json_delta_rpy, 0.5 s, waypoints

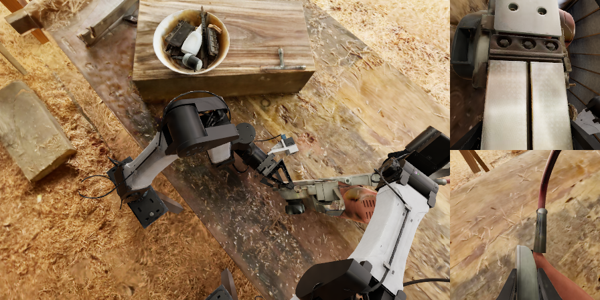R 602 -218 146, 64 -38 -66, -56 -83 -7, 23. L 337 -36 80, 10 -99 0, -8 -1 100, 87. Camera 130 -3 748, 20 22 -95, 78 -63 2

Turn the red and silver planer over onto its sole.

{"right": {"position": {"x": -17.1, "y": -21.9, "z": -10.2}, "rotation": {"roll": -4.3, "pitch": 3.4, "yaw": -5.8}, "grip": 0.14}, "left": {"position": {"x": 3.4, "y": 24.2, "z": -2.0}, "rotation": {"roll": 1.0, "pitch": 3.3, "yaw": -0.1}, "grip": 1.00}}
